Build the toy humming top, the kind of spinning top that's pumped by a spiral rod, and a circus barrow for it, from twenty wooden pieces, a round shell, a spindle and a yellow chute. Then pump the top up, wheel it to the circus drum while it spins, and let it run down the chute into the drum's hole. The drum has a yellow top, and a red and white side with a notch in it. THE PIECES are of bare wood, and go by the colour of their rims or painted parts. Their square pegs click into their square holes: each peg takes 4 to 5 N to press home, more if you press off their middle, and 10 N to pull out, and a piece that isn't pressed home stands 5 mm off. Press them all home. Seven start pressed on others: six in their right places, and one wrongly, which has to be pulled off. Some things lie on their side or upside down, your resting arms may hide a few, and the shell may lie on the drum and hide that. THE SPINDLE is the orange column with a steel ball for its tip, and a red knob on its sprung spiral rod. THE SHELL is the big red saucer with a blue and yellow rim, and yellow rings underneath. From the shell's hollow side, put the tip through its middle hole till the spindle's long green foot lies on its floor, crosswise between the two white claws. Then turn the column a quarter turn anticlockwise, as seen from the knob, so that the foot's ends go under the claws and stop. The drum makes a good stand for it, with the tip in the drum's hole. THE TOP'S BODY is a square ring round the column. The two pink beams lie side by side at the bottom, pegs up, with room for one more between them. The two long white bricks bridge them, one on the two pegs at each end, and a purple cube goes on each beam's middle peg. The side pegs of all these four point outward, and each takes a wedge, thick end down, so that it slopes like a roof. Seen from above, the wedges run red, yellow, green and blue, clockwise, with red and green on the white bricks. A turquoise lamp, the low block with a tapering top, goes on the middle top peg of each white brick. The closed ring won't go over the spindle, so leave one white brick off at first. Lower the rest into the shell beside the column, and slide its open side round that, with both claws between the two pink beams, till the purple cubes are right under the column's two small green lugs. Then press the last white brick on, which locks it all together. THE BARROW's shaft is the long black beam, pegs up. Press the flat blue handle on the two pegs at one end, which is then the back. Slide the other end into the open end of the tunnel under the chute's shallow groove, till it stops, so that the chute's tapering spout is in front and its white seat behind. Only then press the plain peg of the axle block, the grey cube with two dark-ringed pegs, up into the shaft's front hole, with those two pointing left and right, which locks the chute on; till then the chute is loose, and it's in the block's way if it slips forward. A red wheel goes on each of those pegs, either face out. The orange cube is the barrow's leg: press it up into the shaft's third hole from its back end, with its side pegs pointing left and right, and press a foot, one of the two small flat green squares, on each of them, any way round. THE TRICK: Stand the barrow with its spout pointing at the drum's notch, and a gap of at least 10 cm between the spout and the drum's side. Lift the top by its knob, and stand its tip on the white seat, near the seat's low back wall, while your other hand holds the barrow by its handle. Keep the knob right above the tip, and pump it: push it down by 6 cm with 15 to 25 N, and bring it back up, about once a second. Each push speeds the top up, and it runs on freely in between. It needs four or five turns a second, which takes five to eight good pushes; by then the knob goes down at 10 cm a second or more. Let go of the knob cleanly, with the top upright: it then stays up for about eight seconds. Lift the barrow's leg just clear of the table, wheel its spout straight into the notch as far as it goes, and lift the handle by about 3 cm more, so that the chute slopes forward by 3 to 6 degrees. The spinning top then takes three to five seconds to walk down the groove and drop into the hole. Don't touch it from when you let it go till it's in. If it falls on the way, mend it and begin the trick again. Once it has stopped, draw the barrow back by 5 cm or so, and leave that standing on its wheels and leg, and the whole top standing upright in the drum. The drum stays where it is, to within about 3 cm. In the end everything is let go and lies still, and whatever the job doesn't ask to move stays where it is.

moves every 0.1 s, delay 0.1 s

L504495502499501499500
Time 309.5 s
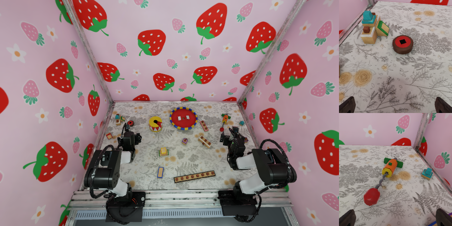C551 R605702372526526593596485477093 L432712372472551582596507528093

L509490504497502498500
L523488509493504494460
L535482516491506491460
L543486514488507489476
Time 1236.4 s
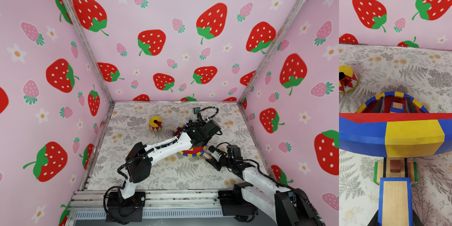C551 R562718333441567545561500580031 L533661369492539592600500509025

L495543497495491506490
L498554501506492508490
L495558502512494509490
L497563501512498508490
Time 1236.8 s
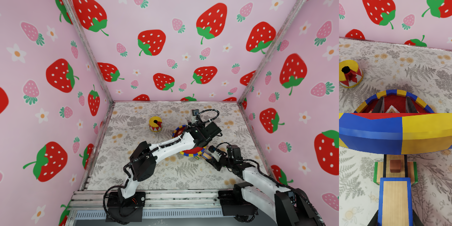C551 R562718333441567545561500580031 L530667370481533593598498521025

L501538499498504505490
L504513498484510502490
L511486493483514502490
L512458488490514499490
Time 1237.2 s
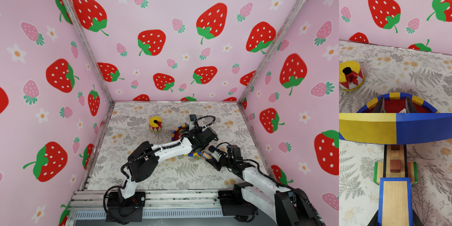C551 R562718333441567545561500580031 L529671370483534592598501518025

L508478488489506500490
L505505490484499503490
L505531497493496506490
L504557500503495510490
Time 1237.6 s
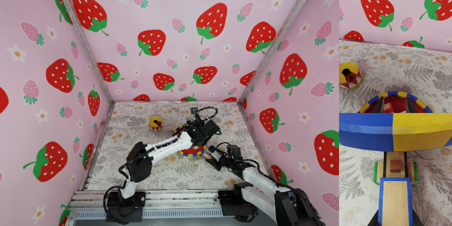C551 R562718333441567545561500580031 L532662370486541590599498516025

L499569499509497511490
L500575499509499510490
L504547497495506507490
L508518496482512504490
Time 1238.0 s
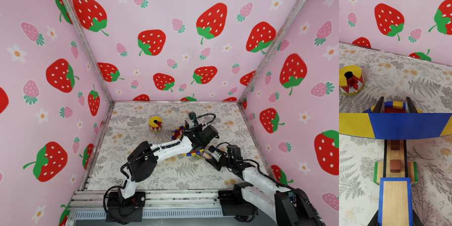C551 R562718333441567545561500580031 L527669371477523594596494525025

L512491491481516504490
L514461486489515501490
L509478488488507501490
L505504490483499503490
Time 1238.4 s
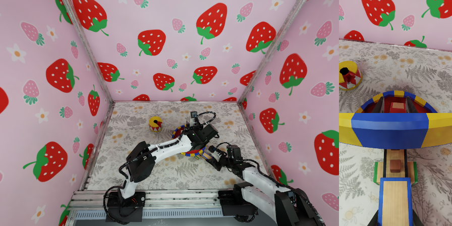C551 R562718333441567545561500580031 L530665369487537592599499514025

L504531497493496506490
L504556500503495510490
L498570499509497512490
L500575499509499511490
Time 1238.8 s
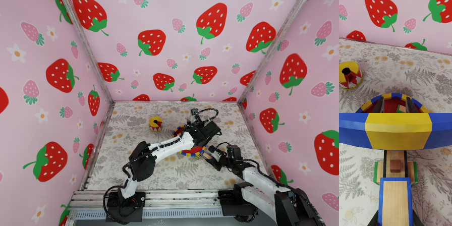C551 R562718333441567545561500580031 L530665371482534592598496521025

L503546497495506507490
L508518495482512504490
L512490490481516504490
L514460486489515501490
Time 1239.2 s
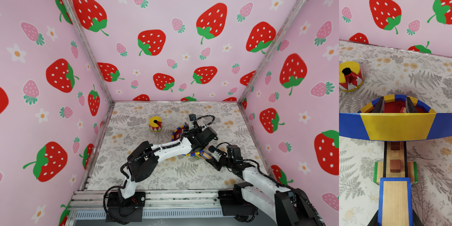C551 R562718333441567545561500580031 L529672370482531593598499519025

L509477488488506501490
L505504490484499503490
L504532497493496506490
L503558500503495510490
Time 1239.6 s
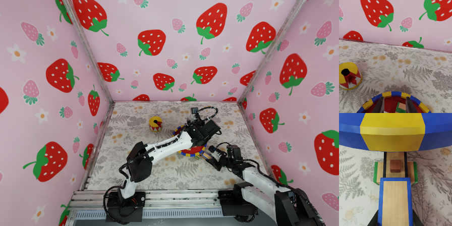C551 R562718333441567545561500580031 L532663370487541590599497516025

L498569500509497511490
L500574499509499511490
L504545497495506507490
L508516496482512504490
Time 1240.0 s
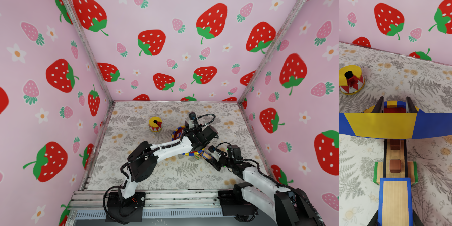C551 R562718333441567545561500580031 L527670371477524594597494525025

L512488491481516504490
L514459486489515500490
L509478488488506501490
L505504490484499503490
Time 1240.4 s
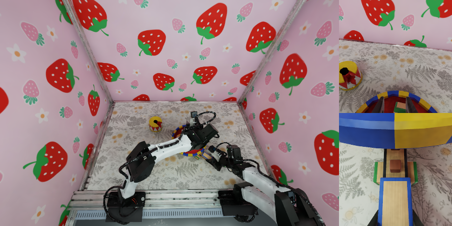C551 R562718333441567545561500580031 L530667370487537592599500514025

L504531496493496506490
L503559500503495510490
L498570499509496511490
L500576499509499511490
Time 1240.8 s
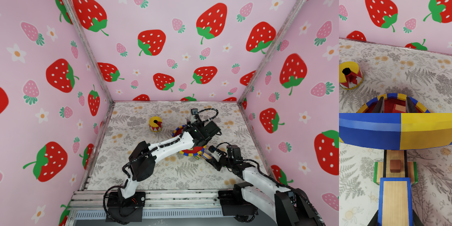C551 R562718333441567545561500580031 L529665371479530593597496523025

L505547497495506507490
L508518495482512505490
L513490490481516504490
L514460486489516501490
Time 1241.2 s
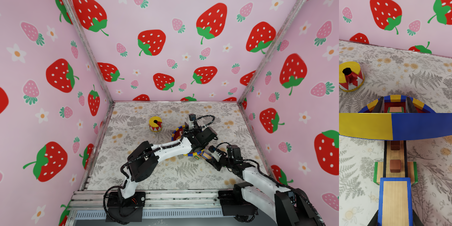C551 R562718333441567545561500580031 L529671370483534593598500518025

L509479488488507501490
L505505490483500503490
L505532497492496506490
L504557500502495510490
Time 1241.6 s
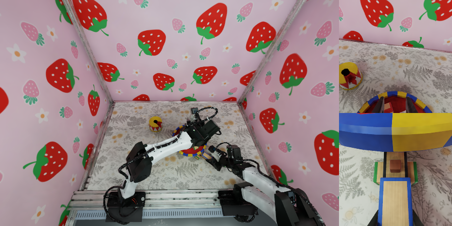C551 R562718333441567545561500580031 L532663370487541590599497516025

L499568499509496511490
L499574499510499511490
L503545497496506507490
L507515496483512504490
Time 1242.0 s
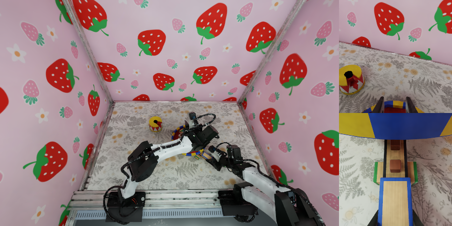C551 R562718333441567545561500580031 L527670371477524594597495525025

L516487495481516503490
L521456495489515500490
L516460495495511499490
L509475494497508501490
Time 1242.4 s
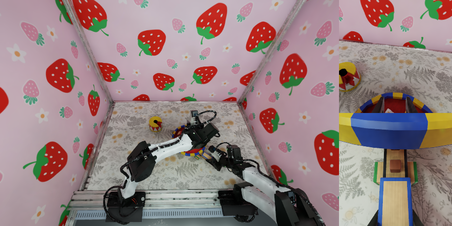C551 R562718333441567545561500580031 L532664371489536593599498513025

L504490494497505502490
L504496495498504502490
L504495496499503501490
L505493496499503500490
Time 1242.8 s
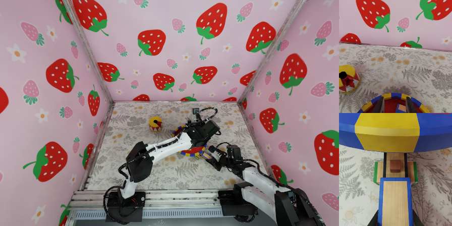C551 R562718333441567545561500580031 L532663370490538592599500511025

L504493497
L503493498
L502496498
L501498498
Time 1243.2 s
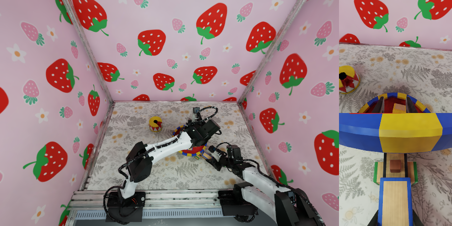C551 R562718333441567545561500580031 L533662370491539592600500509025

L501498498
L500498499
hold
hold
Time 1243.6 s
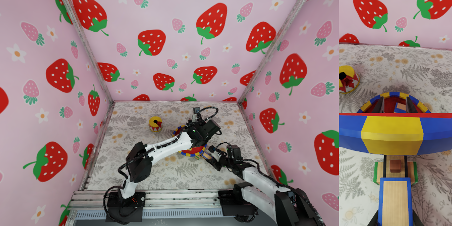C551 R562718333441567545561500580031 L533662370492539592600500509025

hold
hold
hold
hold
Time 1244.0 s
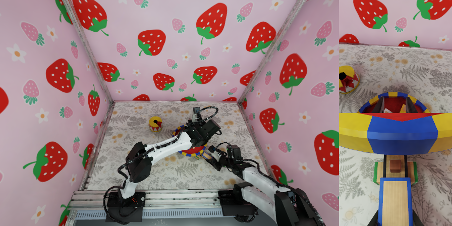C551 R562718333441567545561500580031 L533661370492539592600500509025

hold
hold
hold
hold
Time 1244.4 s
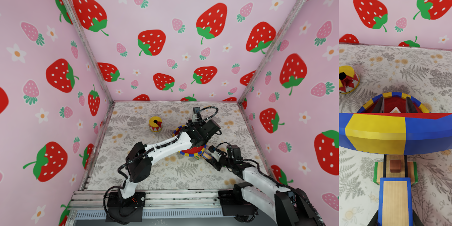C551 R562718333441567545561500580031 L533661370492539592600500509025

hold
hold
hold
hold
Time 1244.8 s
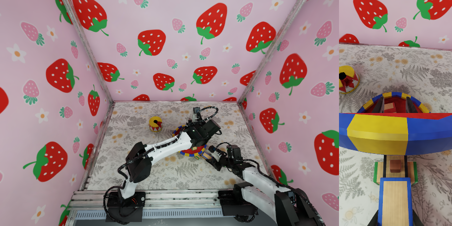C551 R562718333441567545561500580031 L533661370492539592600500509025

hold
hold
hold
hold
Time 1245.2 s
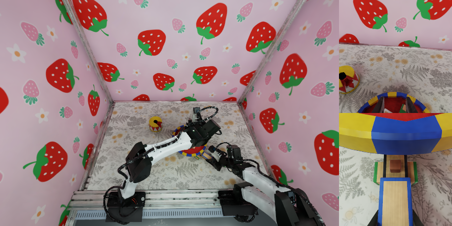C551 R562718333441567545561500580031 L533661370492539592600500509025

hold
hold
hold
hold
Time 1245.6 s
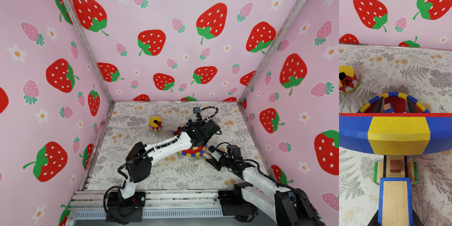C551 R562718333441567545561500580031 L533661370492539592600500509025

hold
hold
hold
hold
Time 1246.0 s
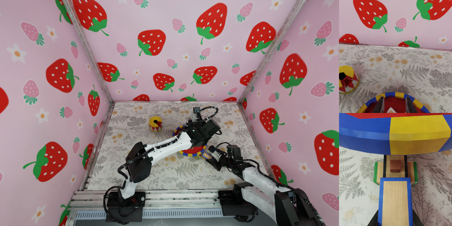C551 R562718333441567545561500580031 L533661370492539592600500509025

hold
hold
hold
hold
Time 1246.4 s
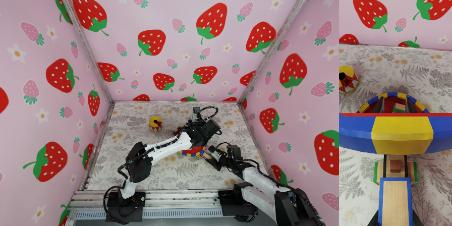C551 R562718333441567545561500580031 L533661370492539592600500509025

hold
hold
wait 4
L497515497494497502490
L494530495487494503490
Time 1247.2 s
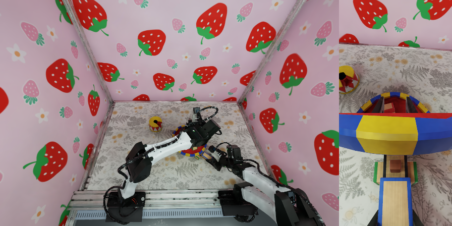C551 R562718333441567545561500580031 L533662369492539592600500509025

L495543497495492506490
L498554500505493509490
L498561499511494509490
L501565498511496508490
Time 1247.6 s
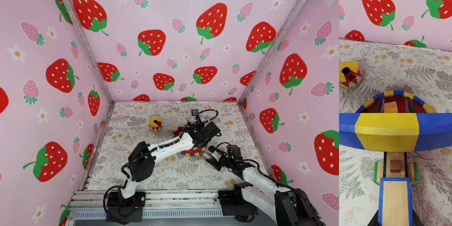C551 R562718333441567545561500580031 L529666370482531593598498520025

L506541500497504506490
L509517503485512506490
L510492499483515504490
L508464494489514500490
